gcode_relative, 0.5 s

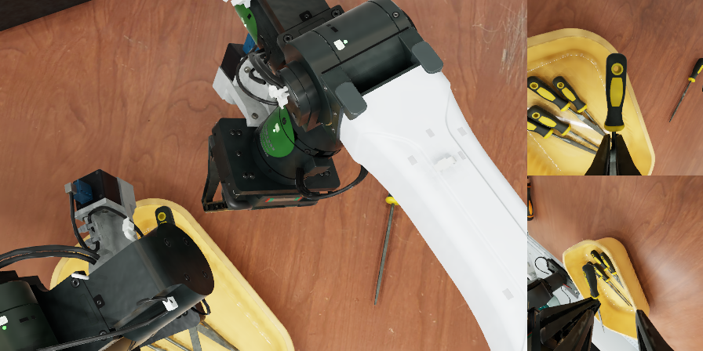R 296 58 137, -30 44 -85, 32 -79 -52, 41. L 217 97 105, 37 -21 -91, 44 -82 37, 6. Camera 144 0 756, 28 5 -96, 18 -98 0

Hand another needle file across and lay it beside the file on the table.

T1 G91 G1 X-10.1 Y16.4 Z-12.3 A0.1 B0.4 C0.3 S41.6
T2 G91 G1 X-2.0 Y1.2 Z0.7 A-2.2 B-1.1 C-5.1 S0.0
